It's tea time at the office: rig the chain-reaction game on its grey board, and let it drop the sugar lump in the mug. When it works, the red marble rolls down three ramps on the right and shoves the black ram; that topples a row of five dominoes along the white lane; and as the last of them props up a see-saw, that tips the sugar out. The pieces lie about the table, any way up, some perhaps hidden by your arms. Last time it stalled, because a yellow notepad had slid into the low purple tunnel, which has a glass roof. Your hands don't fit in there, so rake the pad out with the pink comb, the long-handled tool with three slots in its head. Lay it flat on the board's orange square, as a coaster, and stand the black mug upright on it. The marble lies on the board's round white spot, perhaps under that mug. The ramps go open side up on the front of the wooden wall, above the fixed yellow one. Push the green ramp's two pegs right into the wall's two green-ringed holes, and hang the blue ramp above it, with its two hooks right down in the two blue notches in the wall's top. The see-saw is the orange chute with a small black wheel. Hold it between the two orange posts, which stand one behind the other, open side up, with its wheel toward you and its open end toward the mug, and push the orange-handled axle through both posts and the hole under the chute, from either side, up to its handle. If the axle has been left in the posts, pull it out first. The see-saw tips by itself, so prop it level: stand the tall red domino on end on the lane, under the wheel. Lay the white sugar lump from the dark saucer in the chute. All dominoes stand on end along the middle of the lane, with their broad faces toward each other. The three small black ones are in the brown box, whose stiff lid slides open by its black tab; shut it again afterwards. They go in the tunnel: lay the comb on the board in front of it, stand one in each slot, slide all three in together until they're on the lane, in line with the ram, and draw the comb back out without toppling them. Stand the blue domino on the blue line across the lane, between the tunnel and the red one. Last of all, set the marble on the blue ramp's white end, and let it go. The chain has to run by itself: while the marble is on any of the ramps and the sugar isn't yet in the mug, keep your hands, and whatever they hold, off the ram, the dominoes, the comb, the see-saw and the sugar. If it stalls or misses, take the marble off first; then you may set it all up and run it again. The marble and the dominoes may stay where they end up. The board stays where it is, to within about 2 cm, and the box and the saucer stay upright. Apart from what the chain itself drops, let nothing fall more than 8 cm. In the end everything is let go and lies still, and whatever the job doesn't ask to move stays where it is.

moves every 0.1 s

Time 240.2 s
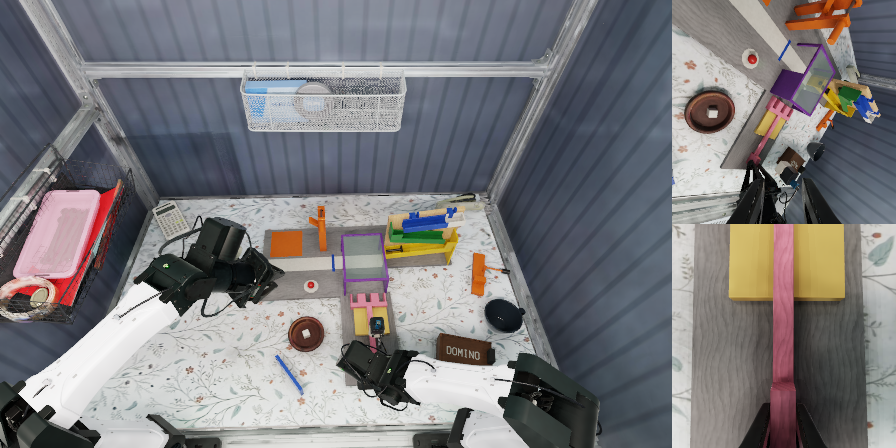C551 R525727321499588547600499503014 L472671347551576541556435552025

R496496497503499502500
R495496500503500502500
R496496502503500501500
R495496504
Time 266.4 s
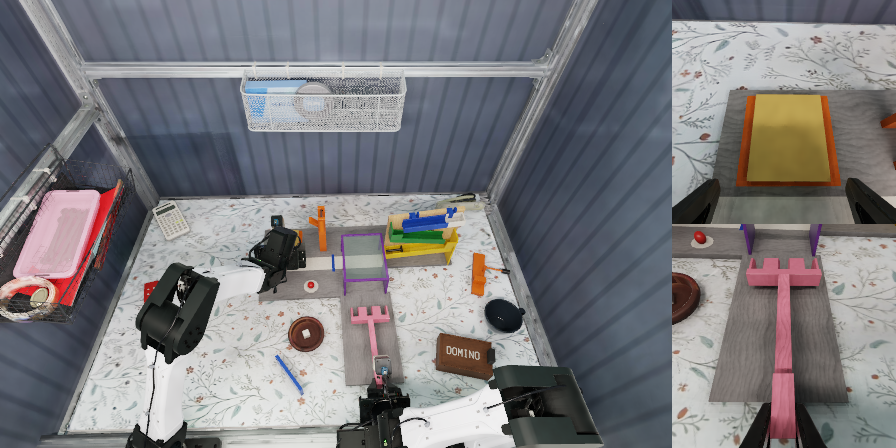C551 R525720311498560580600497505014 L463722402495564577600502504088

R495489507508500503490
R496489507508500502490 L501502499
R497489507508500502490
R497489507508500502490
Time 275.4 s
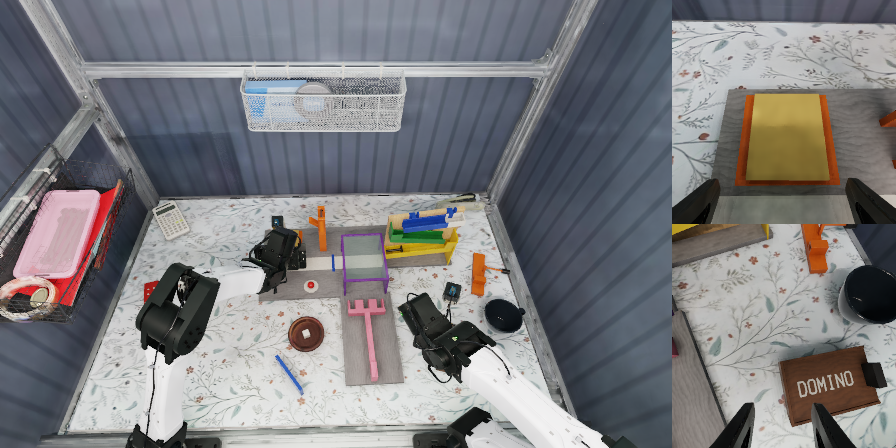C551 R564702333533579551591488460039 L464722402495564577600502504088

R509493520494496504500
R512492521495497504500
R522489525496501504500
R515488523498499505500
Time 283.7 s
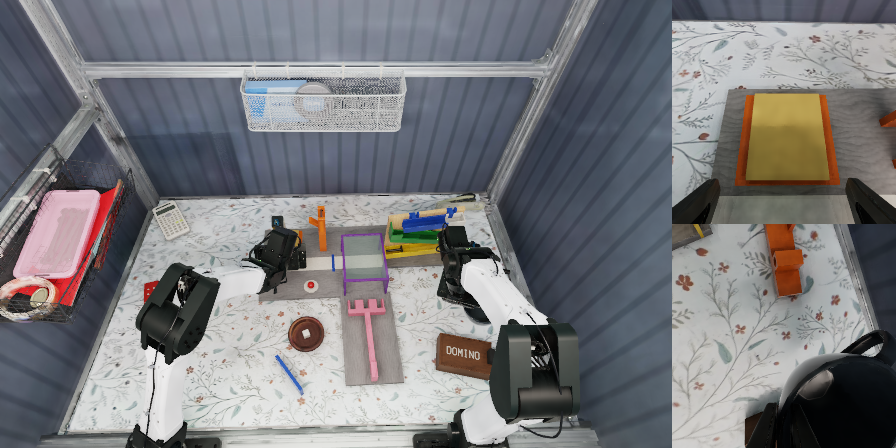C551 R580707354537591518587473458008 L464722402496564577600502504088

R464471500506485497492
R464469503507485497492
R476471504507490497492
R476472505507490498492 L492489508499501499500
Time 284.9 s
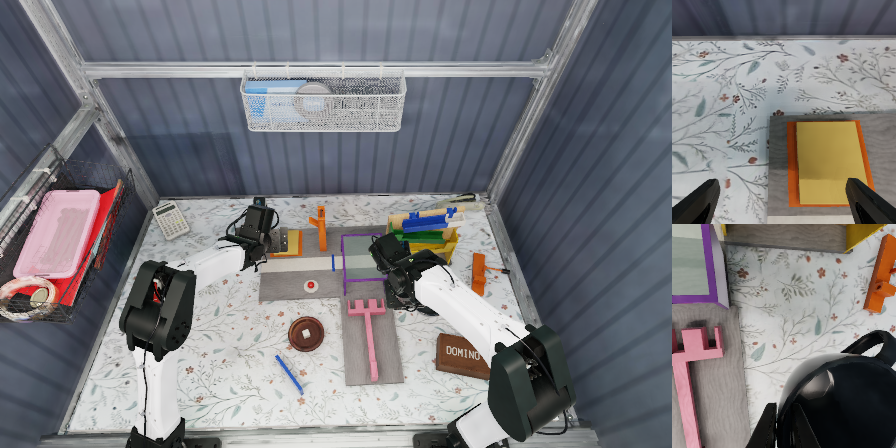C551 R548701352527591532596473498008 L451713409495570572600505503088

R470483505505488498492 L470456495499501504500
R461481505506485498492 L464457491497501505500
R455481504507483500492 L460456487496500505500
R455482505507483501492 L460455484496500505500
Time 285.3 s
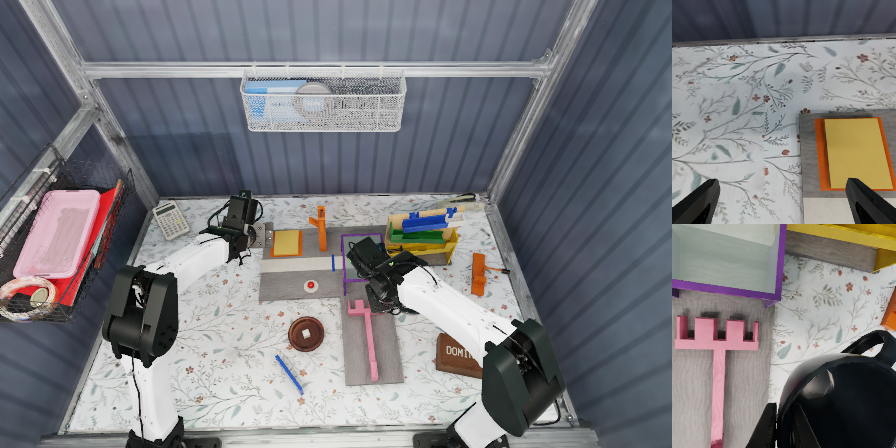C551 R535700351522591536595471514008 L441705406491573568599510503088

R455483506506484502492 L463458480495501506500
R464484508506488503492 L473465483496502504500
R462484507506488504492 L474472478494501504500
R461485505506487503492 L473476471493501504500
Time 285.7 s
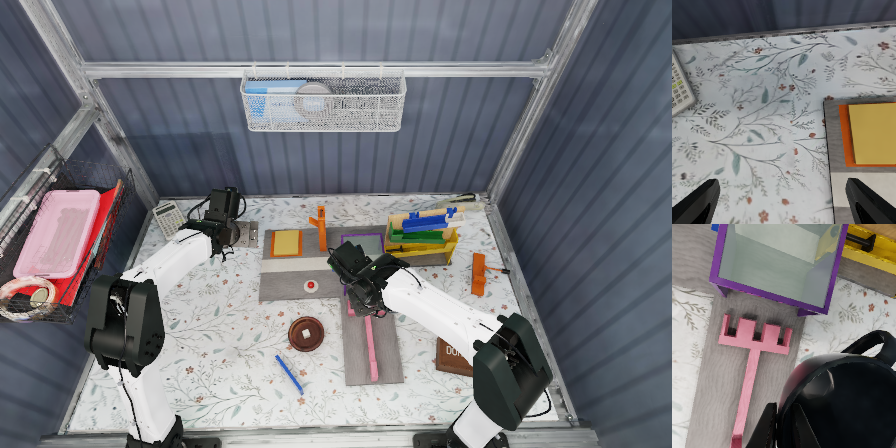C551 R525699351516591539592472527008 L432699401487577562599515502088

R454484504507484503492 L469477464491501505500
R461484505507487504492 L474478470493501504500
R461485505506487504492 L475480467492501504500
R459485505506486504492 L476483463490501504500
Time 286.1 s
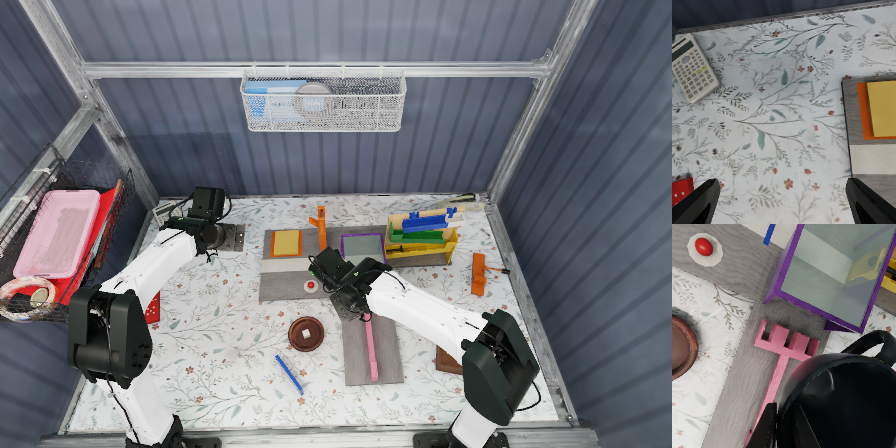C551 R514700350511590541587472540008 L425695393484581556598519501088

R452486505506484504492 L474481457489501504500
R447487502506482504492 L474478452489501503500
R447487502506482504492 L476479449489501502500
R449487503506482505492 L478482448488501502500
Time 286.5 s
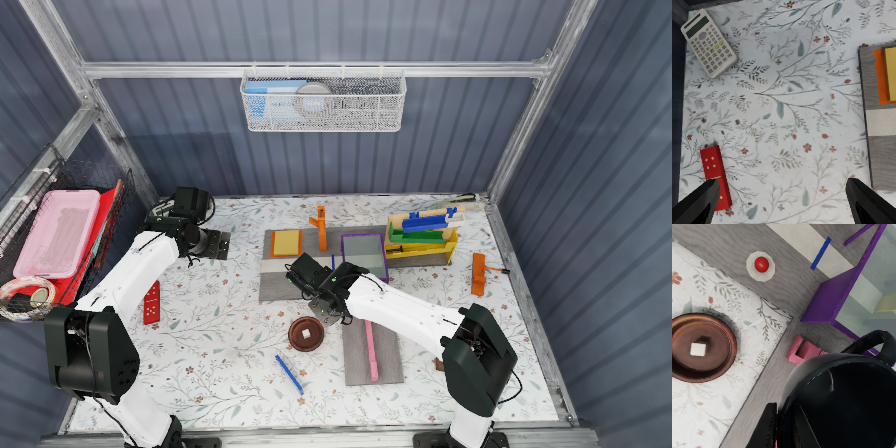C551 R501701349504590543579471554008 L418689382482586548598522499088

R448487503506482505492 L481486446488501501500
R447488503506482505492 L484488445487501500500
R445488502506482505492 L486488444487501500500
R444489501506482505492 L490488443488501498500
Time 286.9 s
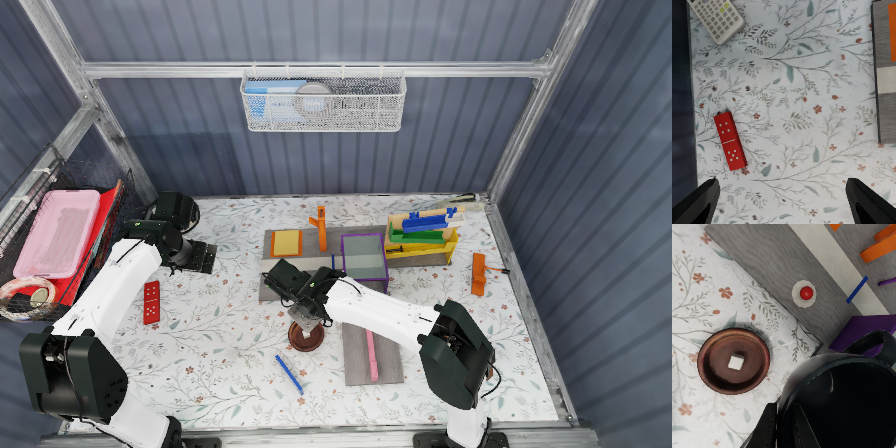C551 R489703348497590543569471566008 L414686370481590540597522496088

R444489501505482505492 L493489442489500497500
R444489501505481506492 L495491441489499495500
R444489501505481506492 L502491444491498493500
R443489500505481507492 L507492447493497491500
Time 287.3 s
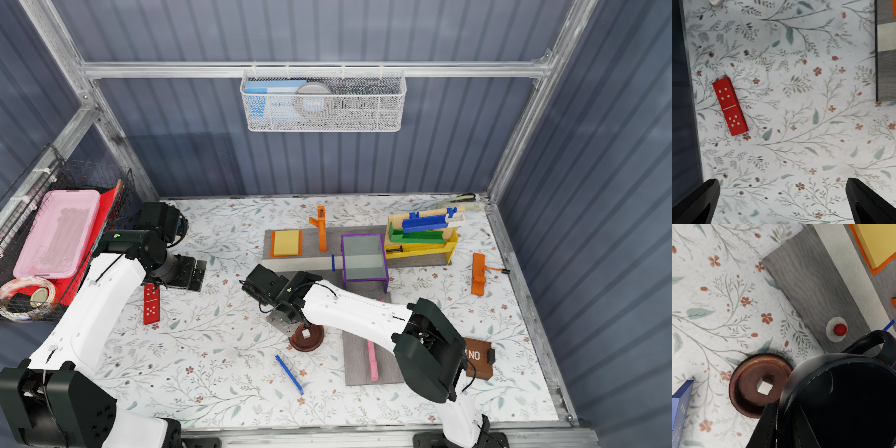C551 R474706347489591541555471579008 L413683354484594531598518495088

R442489500505481507492 L511492450495497490500
R441492498505482508492 L515493459497496489500
R444494497505484508492 L516495468499495489500
R458490499505489508492 L512497479499496491500
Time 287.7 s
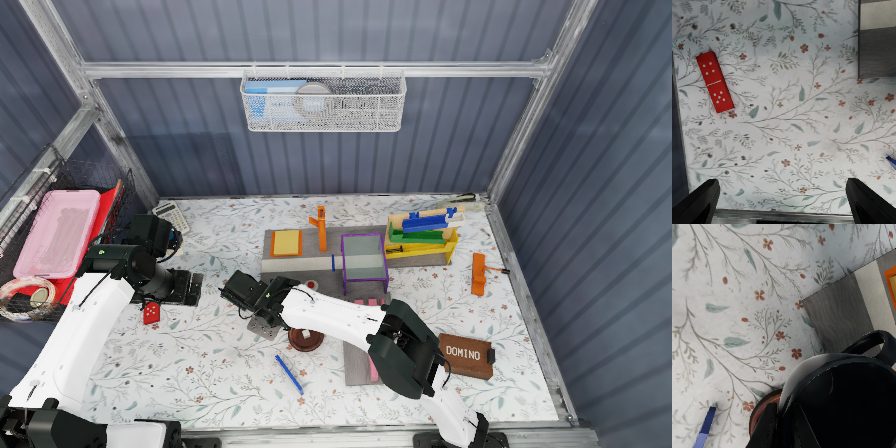C551 R460711346482591538541471587008 L416681344492595529600509497088

R471485501504493508492 L508499485499497494500
R481479504504497508492 L505498490499498496500
R483476505505498508492 L503498491
R484477506505499508492 L502497492
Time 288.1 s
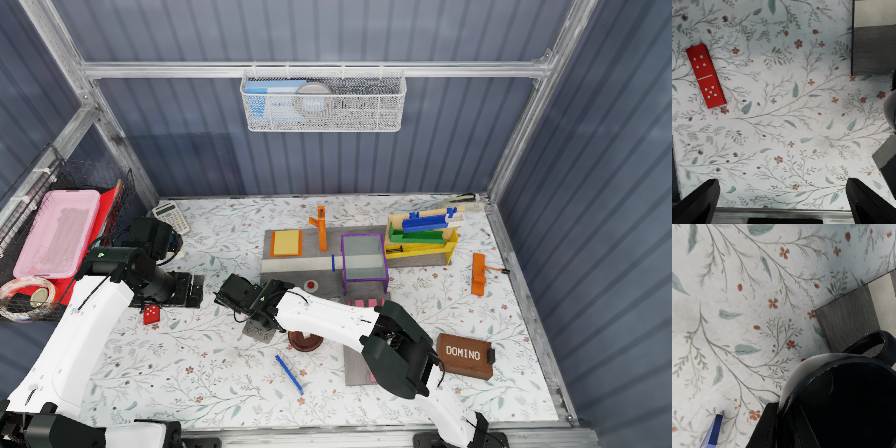C551 R458712345481591537538472588008 L417681343494596528600506499088

R485478505505499508492 L502497492
R485478506505499508492 L502497492
R485478506505499508492 L501497492
R485478506505500508492 L501497492
R485478506504500508492 L501497492
R486478506504500508492 L501497492
R486478506504500508492 L501497492
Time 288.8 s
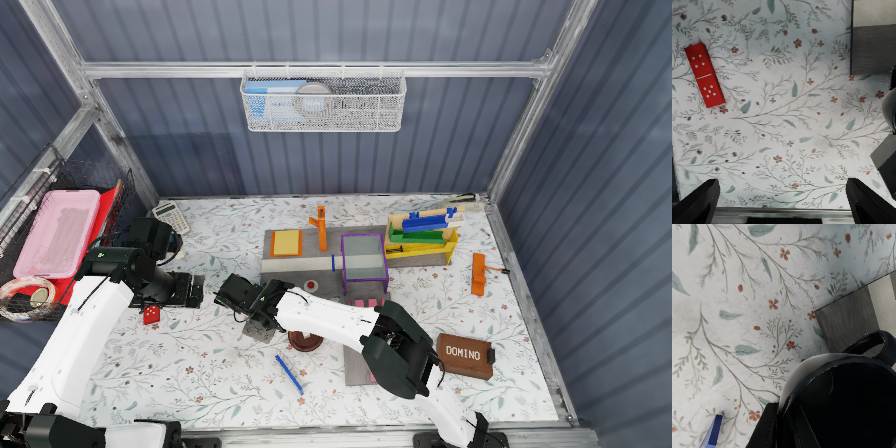C551 R458712345481591537537472588008 L417681342495596528600506499088

R485478505505500508492 L501497493
R485478505505500508492 L501499495
R485478505505500508492 L501500497
R486478506505500508492
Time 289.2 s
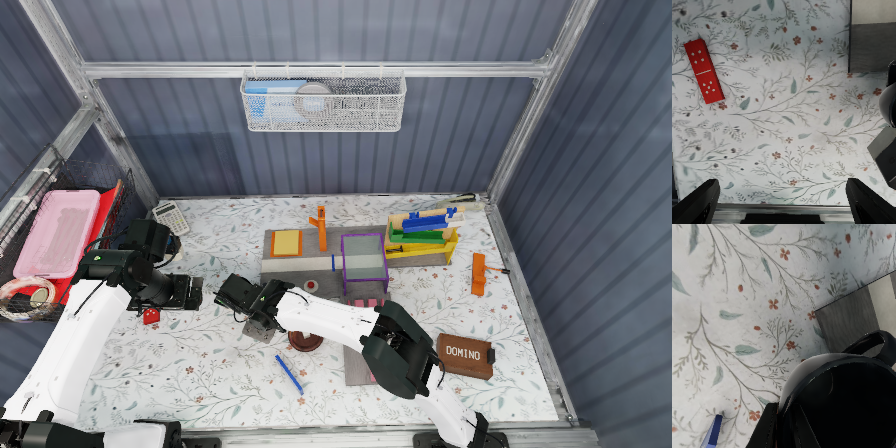C551 R458712345480591537537472588008 L417681341495596528600505500088

R486478506505500508492
R487479505504500508492
R488479505504500507492
R489480504504500507492
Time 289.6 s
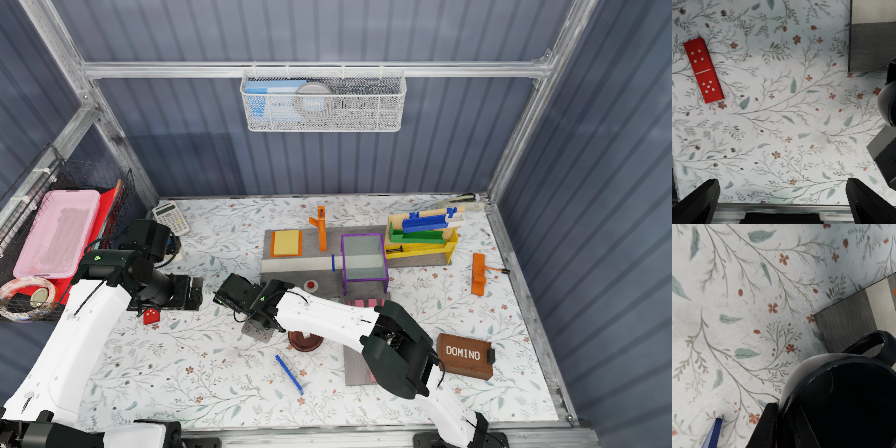C551 R457711345479590538538472588008 L417681341495596528600505500088

R489480504504500507492
R489480504504500506492
R489480504504500506492
R490480504504500506492
R490481504503500506492
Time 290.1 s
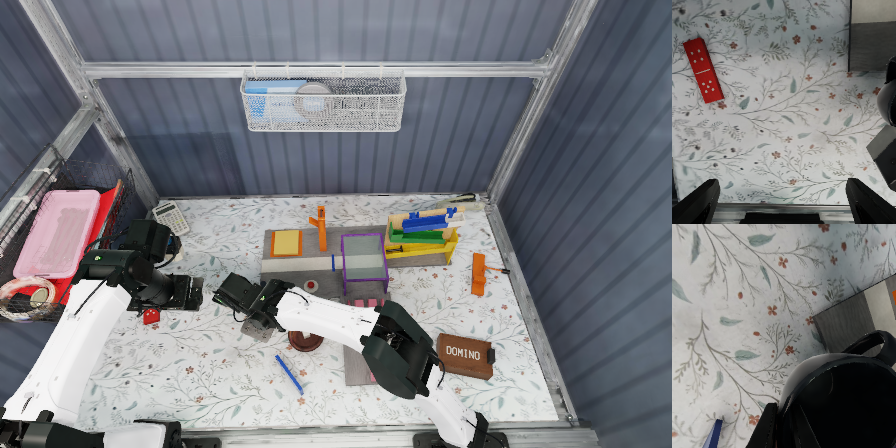C551 R457711345479590538538472588008 L417681341495596528600505500088

R490482503503500506492
R490481503503500506492
R491482504503500506492
R491481503503500506492
R490482503503500506492
R490482503503500506492
R491482503503500506492
R490481504503500506492
R490482503503500506492
R500500500500500500492
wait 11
R500500500
hold
hold
hold
hold
hold
R498498500
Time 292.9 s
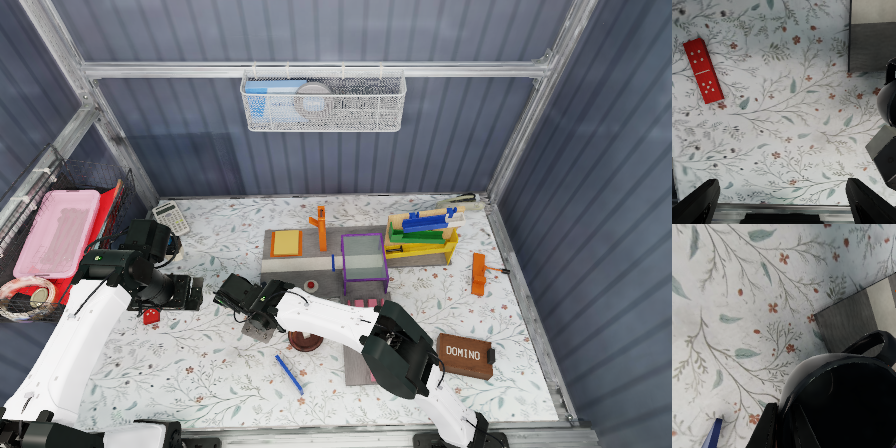C551 R457712345479590538538472588008 L417681341495596528600505500088

R498498501
R498498501
R499498501
R499498500
R499498500
R499498500
R499498500
R499498500
R499498500
R499498500
R499498500
R499498500
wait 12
R497507500495500500492 L499501499501500500473
R494514500490500500492 L497502497501500500473
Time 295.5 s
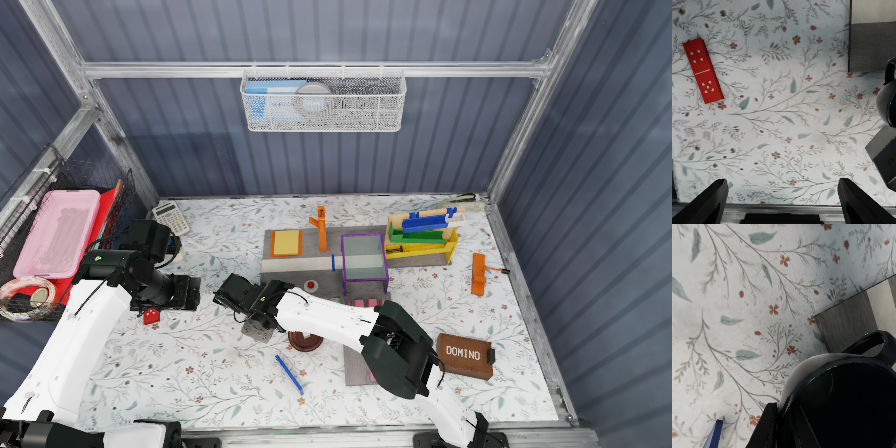C551 R456712345478590537538473589008 L417681341495596528600505500069

R493519500487499500492 L496502496501500500485
R495522499487500499492 L496499497
R502524499490500497492 L497497498502501500473
R504521499493501497492 L497497498502500500473
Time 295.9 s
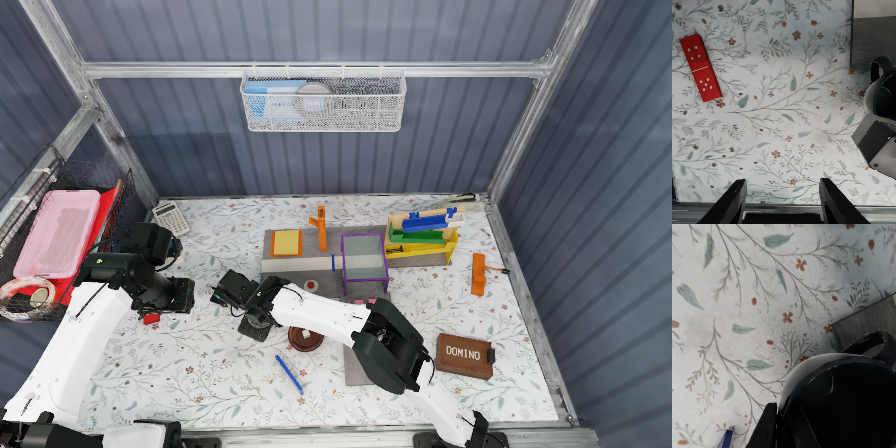C551 R454715345477593529537480591008 L417682340495596527600505499050

R503517499496501498492 L496498498501500500485
R502517500497501499492 L496499498
R502517500497501499492 L496498498
R504519499497501498492 L496498498
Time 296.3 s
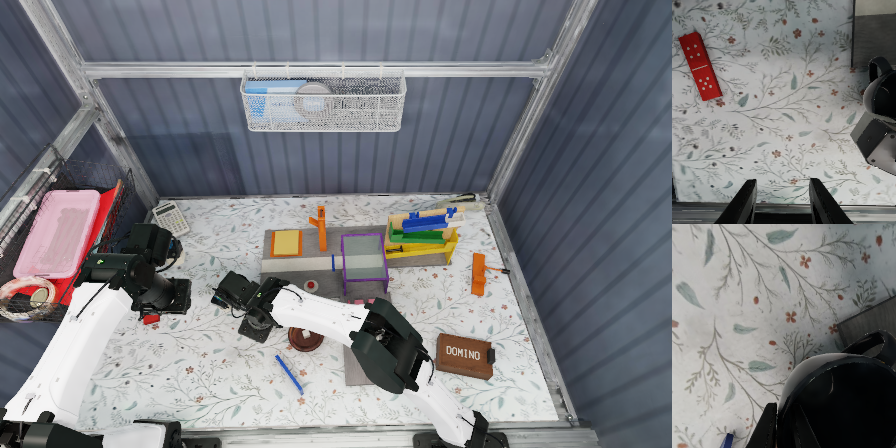C551 R454717344476593528537482591008 L417683340495596527600505499035

R505519499497501498492 L497497499
R505518500497501498492 L497496499
R504516500497501498492 L497496499
R503512501497501498492 L497496499
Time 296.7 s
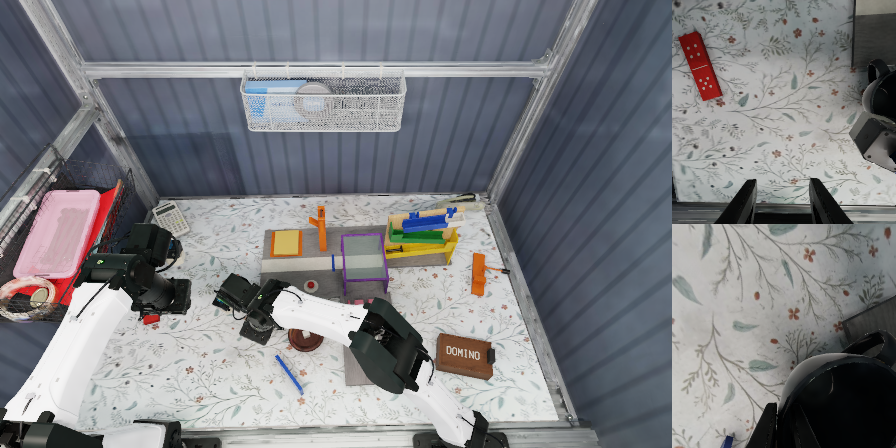C551 R454719344477593528537482591008 L417683340495596527600505499035

R502512501497501498492 L497496499
R503512501497501498492 L497496499
R503512501497501498492 L498497499
R503511501498501498492 L499498499
R503511501498501498492
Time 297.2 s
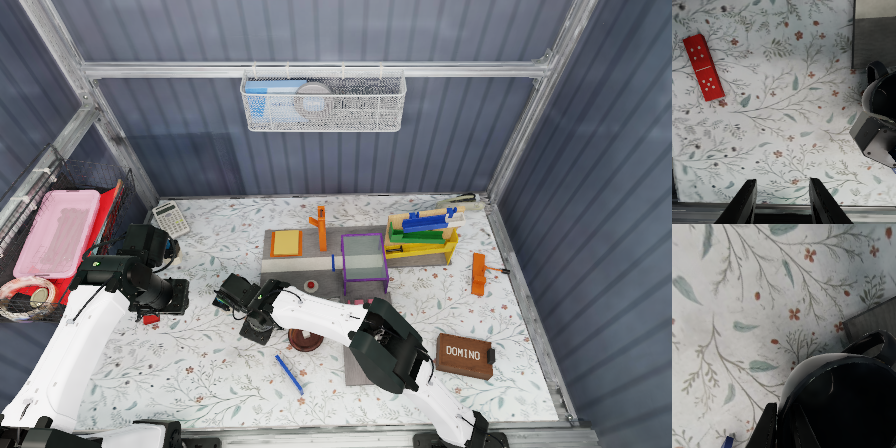C551 R454719344477593528537482591008 L416682339495596528600505499035

R503511501498501498492
R503511501498501498492
R503511501497501498492
R503510501498501498492
R502508501
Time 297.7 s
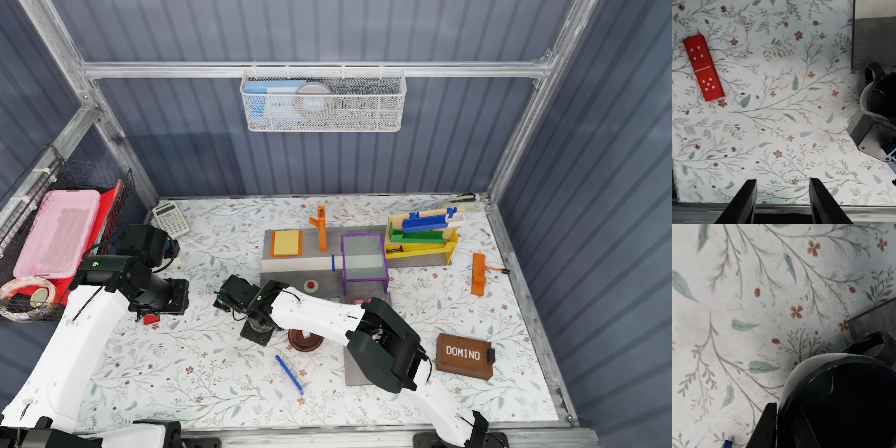C551 R454721344478594527536483591008 L416682339495596528600505499035

R502504501
R502502501
R502502501
R502502501
R502502501
R502503501
R502502501
R502502501
R502502501
R502502501
R501502501
R501502501499500500536
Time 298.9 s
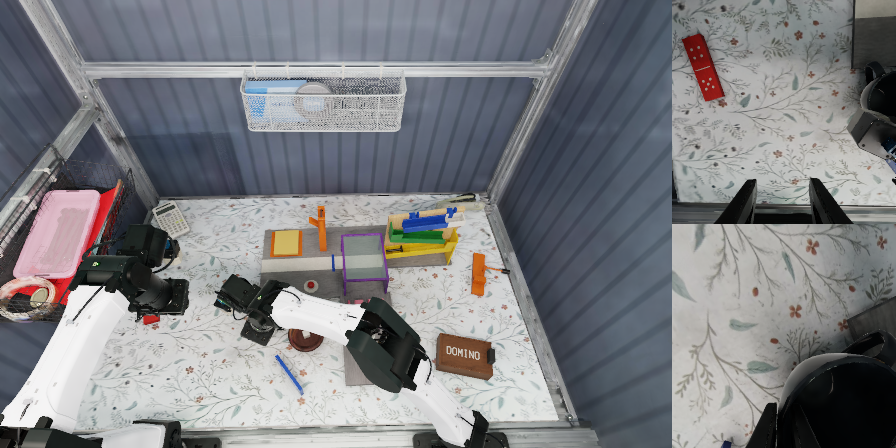C551 R454721344478594527537483591013 L416682339495596528600505499035

R501502500499500500536
R501502499499500500526
R502503498
R503503497
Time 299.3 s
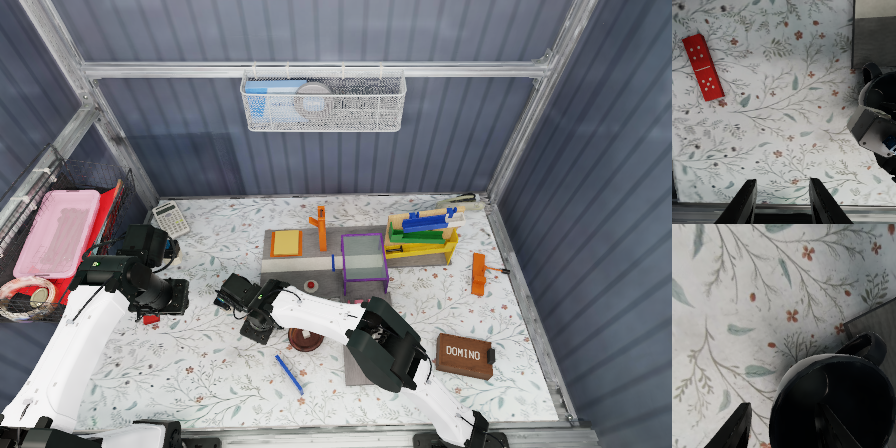C551 R454721345477593527537482591043 L416682339495596528600505499035

R503503497
R507489493498501498500
R510475490497502499500
R512468488497502499500
R517464488498504502500 L513506504502496495500
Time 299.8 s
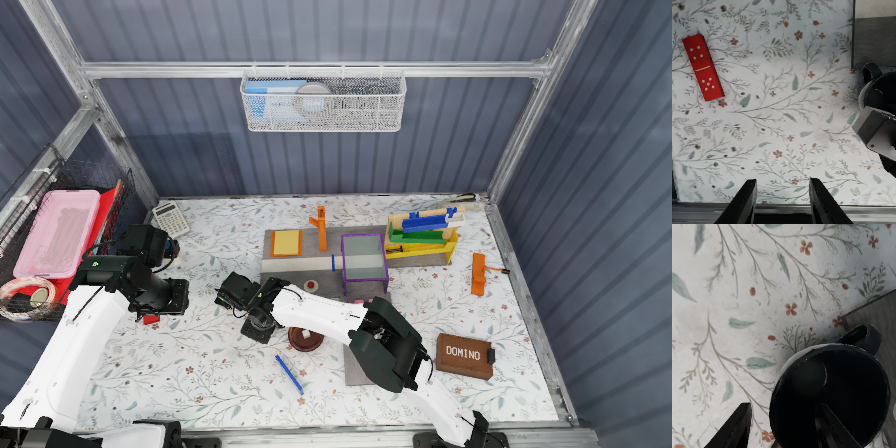C551 R455718344478594527539483591043 L416682339495596528600505500035

R520463489499505504500 L527513507504493491500
R524468489498506504500 L536516510505490488500
R534482487497508502500 L542518511506489486500
R542493486495509500500 L542517511506487486500
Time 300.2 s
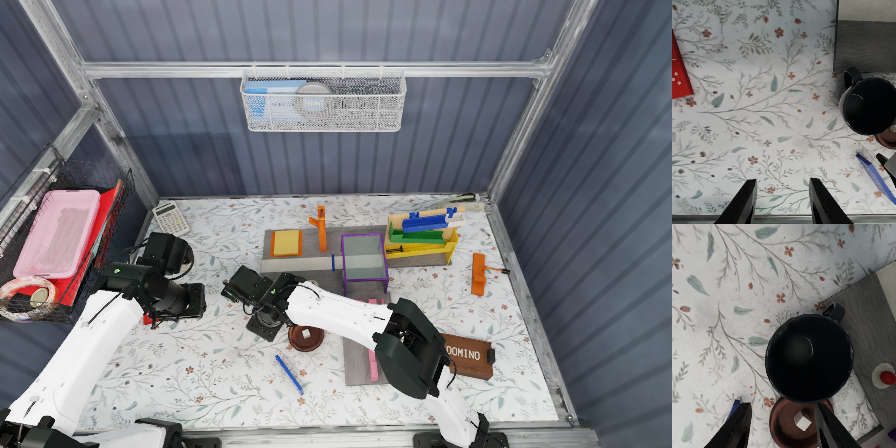C551 R462709342476593528545485588043 L426689340502595530600496505035

R548499484494510499500 L542518510506486486500
R533497489496508500500 L531511509505489489500
R531495489497508501500 L530513510504489489500
R534496488497508501500 L531516510503488489500
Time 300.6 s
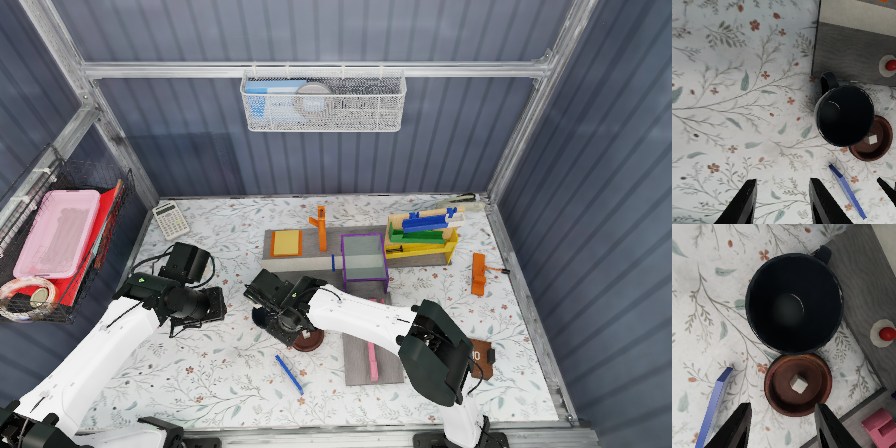C551 R474709339479594527553487584043 L435695340509594533598486514035

R544499484495509499500 L538524508501489489500
R535497488496507500500 L530520507500491491500
R534497488496507500500 L527519510502491493500
R537500485495507498500 L525517512504491494500
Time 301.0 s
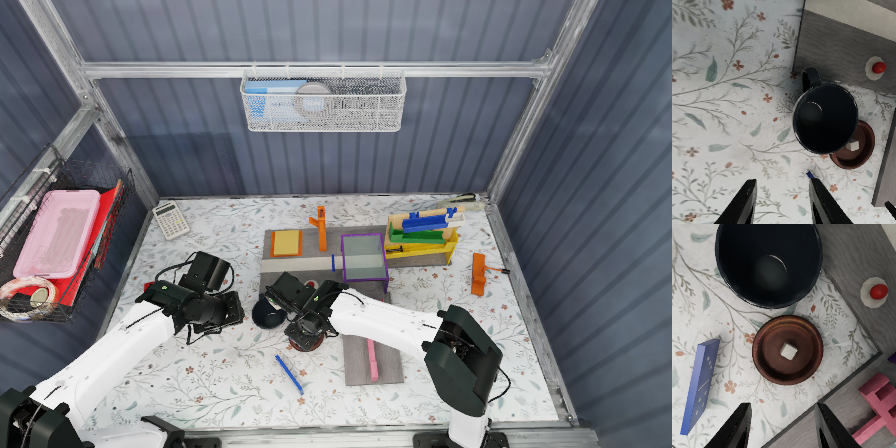C551 R485709336482595527559489580043 L444701341514593533595478520035

R546503482494508497500 L527520511505491495500
R539501485494507497500 L520517511505492497500
R541501485494508498500 L511517512504493499500
R543502485493509498500 L503518513503494500500
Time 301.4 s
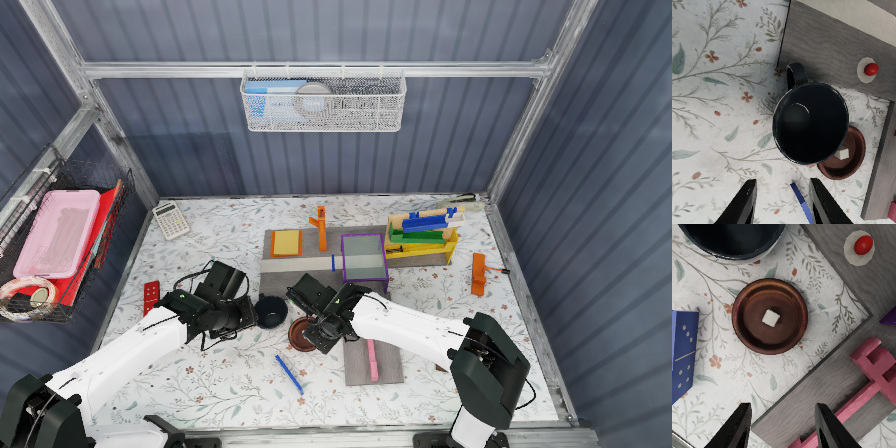C551 R496709334485595526566490575043 L450707342517592536593473524035

R550504483493509497500 L499521512502495502500
R552503484493510498500 L499517509501496502500
R551503485493510498500 L500509508501497502500
R550504485492510498500 L500503507502497502500
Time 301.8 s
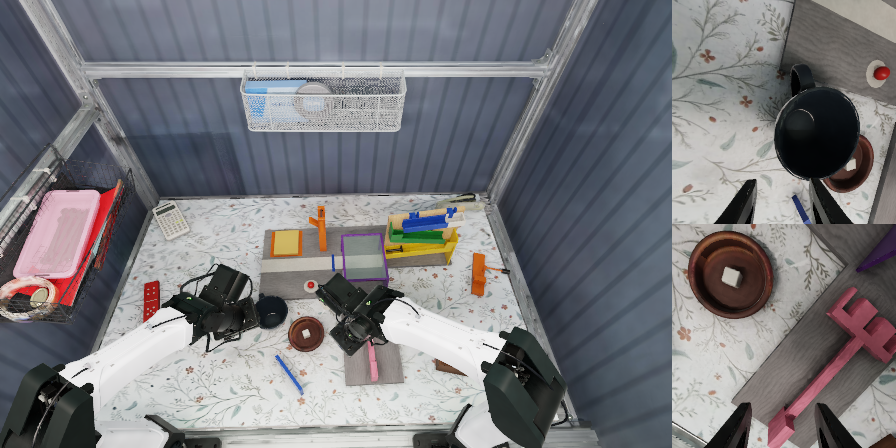C551 R511709333488596525574492566043 L450711343516592537593473526035

R550504486492509498505 L499503505501498502500
R550505487492508498505 L499503504501498502500
R548506487492507498500 L499504504
R547507489492507498500 L499504503
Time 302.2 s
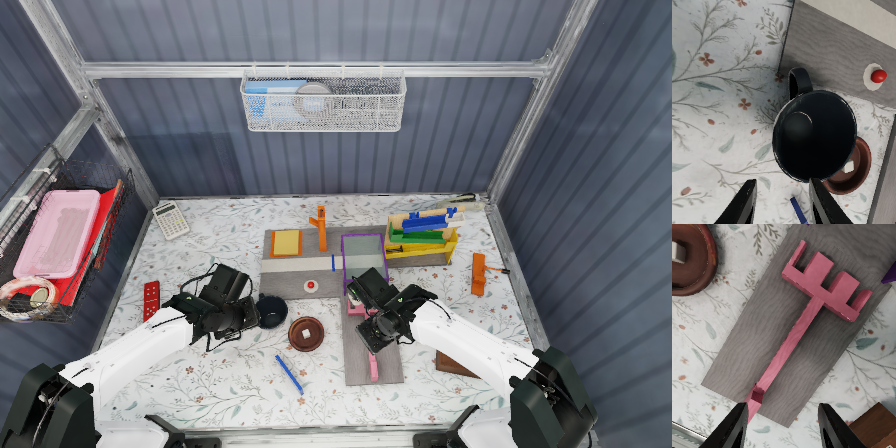C551 R526709333490597523583495556048 L450710343516591538593473526035

R547508490491507498500 L499504503
R543508491491507498500 L499504502500498502500
R541508495491507498500 L499504502500498502500
R539508499491507498500 L498504502500498502500
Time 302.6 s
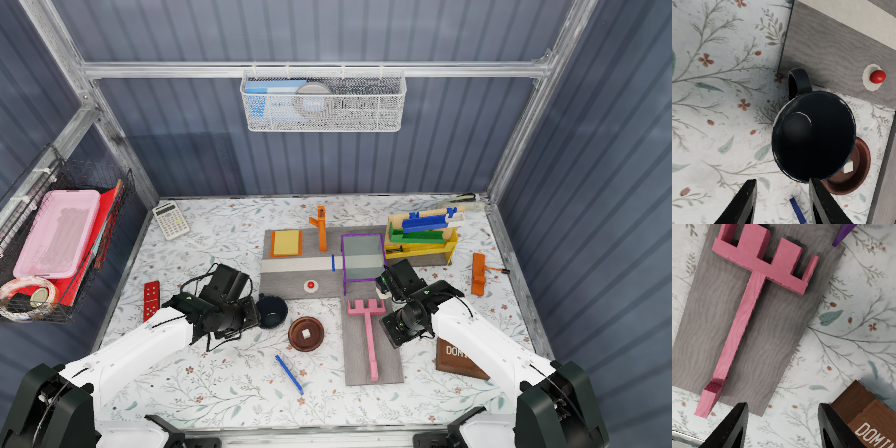C551 R540710336494597521590496544048 L450710344516591538593473526035

R538509501491507499500 L498504502500498502500
R538510501491507499500 L499504502500498503500
R537510502490508500500 L499504502500498503500
R537509504491508500500 L498504502500498502500
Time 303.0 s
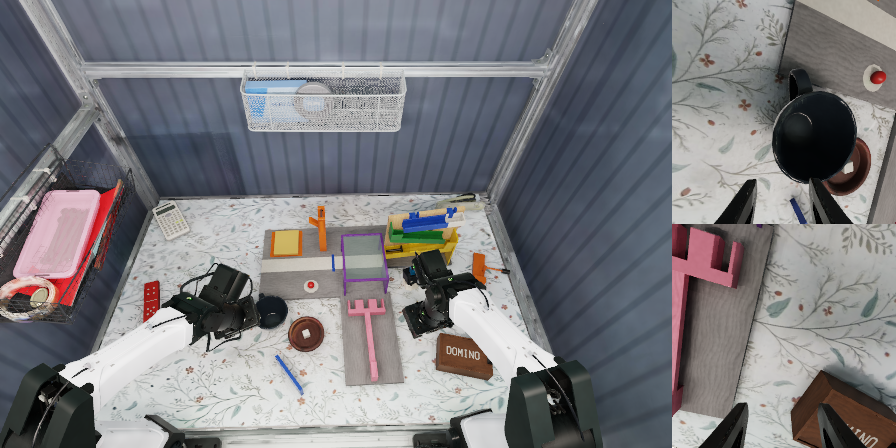C551 R554712341498598518595497530048 L450710344516591538593473526035

R536506508492509501505 L498504503500498502500
R534505510493509501505 L498504502
R534504512493509502500 L499504502
R522504505493505502500 L499504502
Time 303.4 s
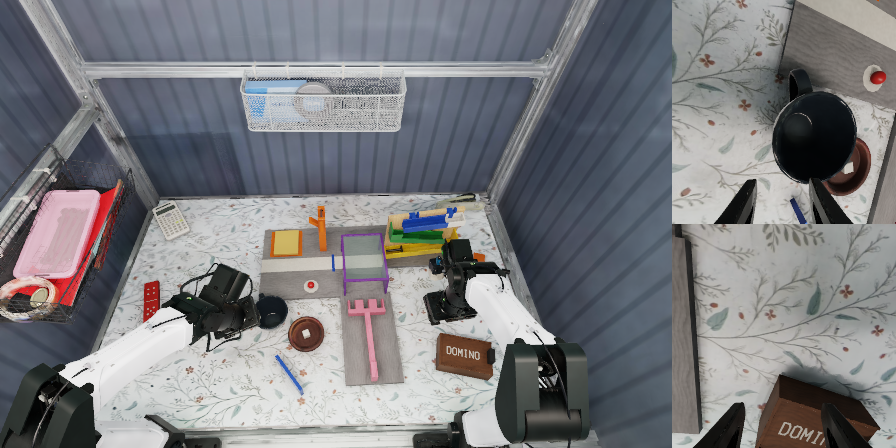C551 R568713347501599515599497515052 L450710344516591538593473526035

R521504507493505502500 L499504502
R522505509493507502500 L499504502
R527506513492509503500 L499504502
R531508514491512502500 L499504502
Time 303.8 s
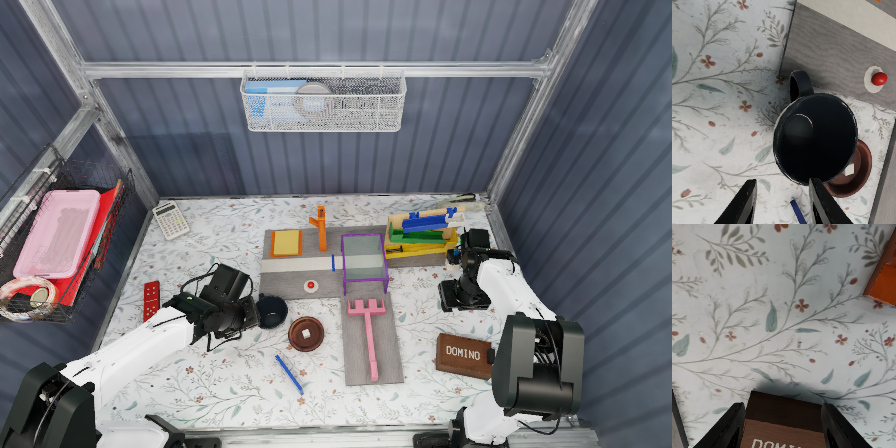C551 R576714352502599513600497506052 L450711344515591538593473526035

R529508514490512502500 L499503501
R527508513490512502500 L499502501
R527509513490513502500
R526510513489514503500
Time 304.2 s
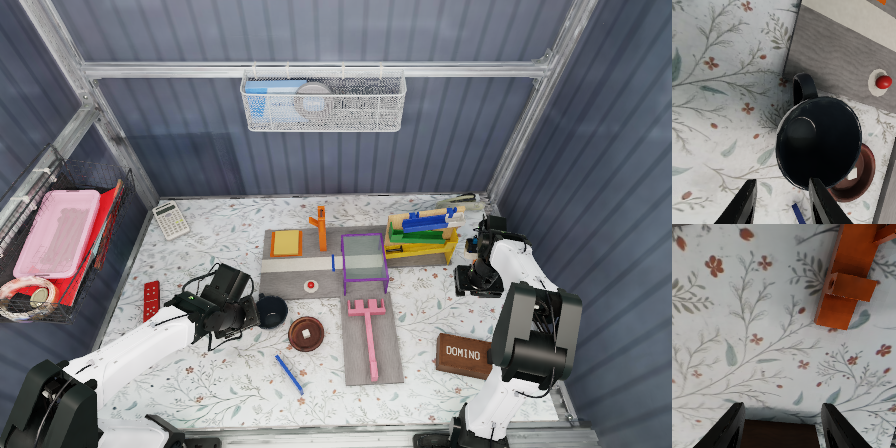C551 R588716362503600509600498492052 L449711344514591539593474527035

R523510511489513504500
R517511509490510504500
R511510504491507503500
R506509501492505503500
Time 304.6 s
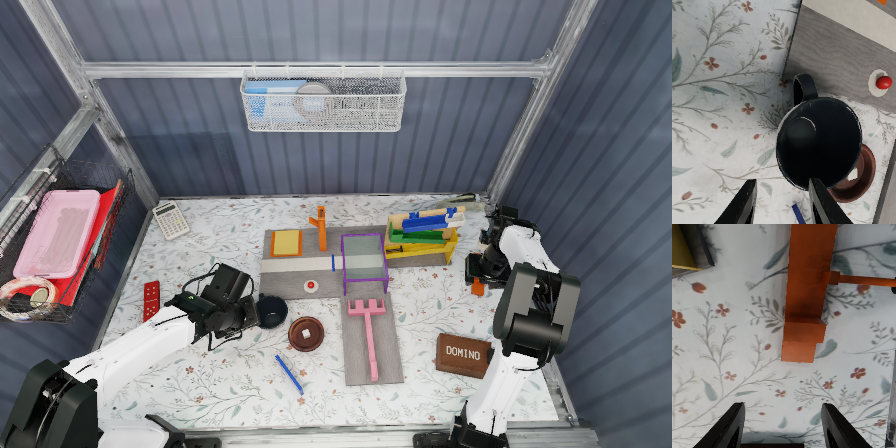C551 R597718370502600506598499480052 L449711345514591539593474527035

R504509499493504503500
R503508497493503503500
R502508496493503503500
R501508495493502503500
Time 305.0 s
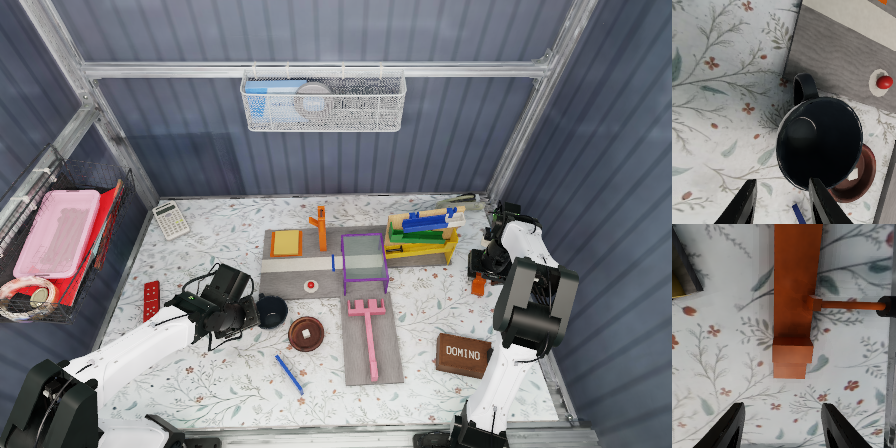C551 R600719374503600506597499476052 L449712344514591539593474528035

R500508495493502503500
R500508494493502503500
R500507494494502503500
R499507492494501503500
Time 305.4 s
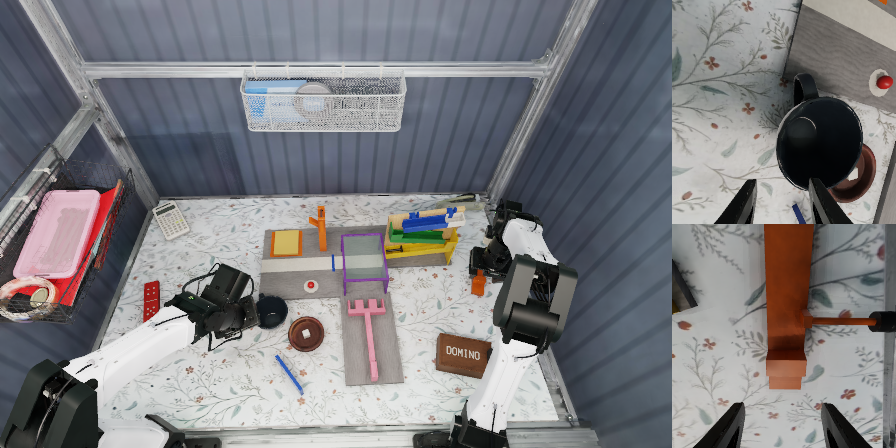C551 R601720376503600506597499474052 L449712344514591539593474528035

R497506490494501503500
R495506490493500503500
R494506489493500503500
R494506489493500503500
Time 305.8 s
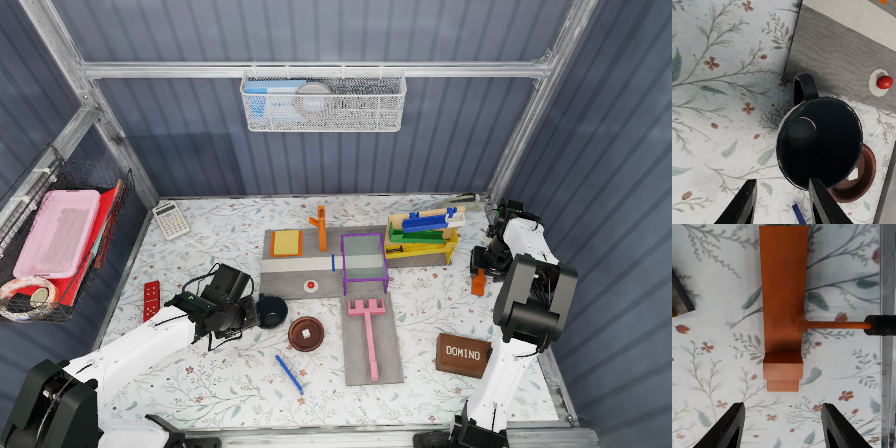C551 R602720376503600506596499474052 L449712344514591539593474528035

R494506488493500503500
R494506488494500503500
R494506489494500503500
R494506489494500503500
R494506489494500503500
R494506489494500503500
R494506489494500503500
R495506489494500502500
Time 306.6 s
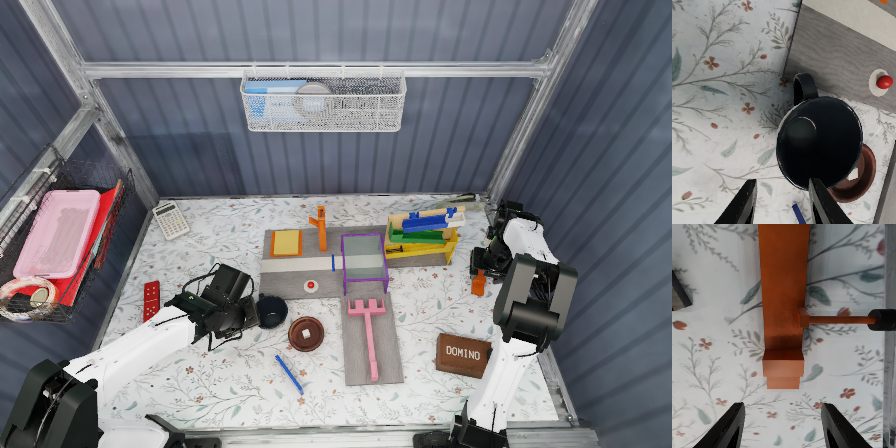C551 R602721375502600503596499473052 L449712344514591539593474527035

R496504492495500502500
R497502495497500501500
R498501497
R499500498
